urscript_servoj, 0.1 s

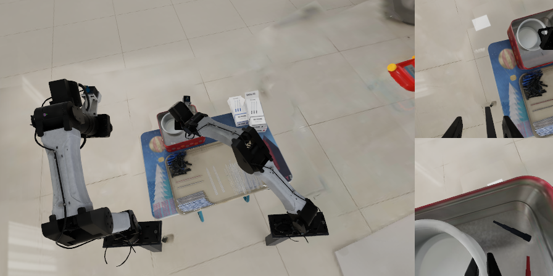R joints 47 150 127 -29 21 41, 486 116 37, 66 18 -73, 5 -98 -20, 10. L joints 13 77 97 -83 7 12, 276 351 311, 46 -1 -89, -2 -100 1, 42. Camera -152 31 941, 51 -2 -86, -5 -100 -1
servoj([0.8124, 2.6217, 2.2214, -0.5007, 0.3602, 0.7094]) # right
rq_move(228) # right
servoj([0.2210, 1.3436, 1.6903, -1.4520, 0.1209, 0.2059]) # left
rq_move(142) # left

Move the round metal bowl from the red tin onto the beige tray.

servoj([0.8104, 2.5952, 2.2316, -0.5804, 0.3600, 0.6971]) # right
rq_move(255) # right
servoj([0.2035, 1.3542, 1.6764, -1.4485, 0.1247, 0.1374]) # left
